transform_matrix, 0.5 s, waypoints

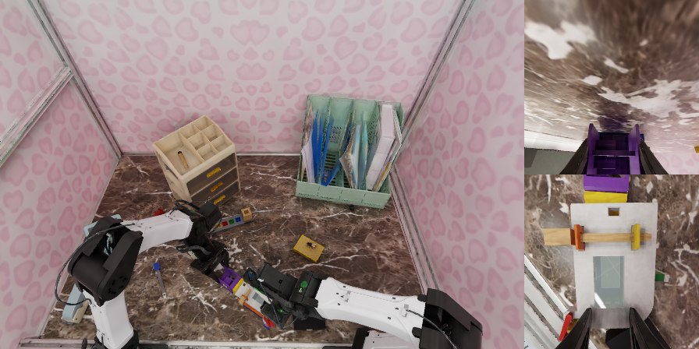R 123 -75 78, 18 26 -95, 83 -56 0, 39. L 221 81 34, -31 -40 -86, 82 -58 -3, 43. Camera -103 -57 912, 63 2 -77, 1 -100 -1
right matrix: 0.527 0.831 0.178 0.123 0.788 -0.556 0.264 -0.075 0.318 0.001 -0.948 0.078; gripper: 0.039
left matrix: 0.485 0.817 -0.314 0.221 0.712 -0.577 -0.401 0.081 -0.508 -0.029 -0.861 0.034; gripper: 0.043

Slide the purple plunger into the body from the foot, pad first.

right matrix: 0.549 0.825 0.137 0.113 0.807 -0.566 0.172 -0.095 0.220 0.016 -0.975 0.058; gripper: 0.040
left matrix: 0.493 0.817 -0.300 0.227 0.707 -0.577 -0.409 0.078 -0.507 -0.011 -0.862 0.038; gripper: 0.029
